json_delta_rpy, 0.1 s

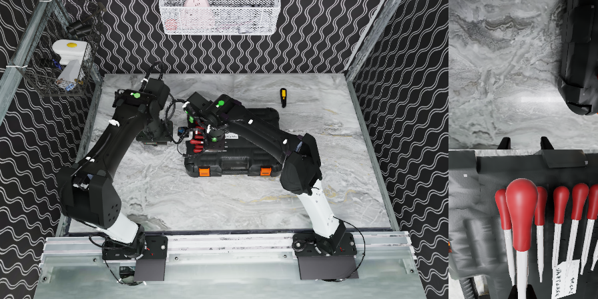R 320 55 140, 21 7 -97, 98 -7 21, 5. L 299 225 186, 16 1 -99, -1 -100 -1, 21. Camera -148 40 944, 48 -2 -88, -2 -100 2

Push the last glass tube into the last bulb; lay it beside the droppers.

{"right": {"position": {"x": 0.5, "y": 0.7, "z": -2.3}, "rotation": {"roll": -0.3, "pitch": 0.4, "yaw": 0.1}, "grip": 0.00}}
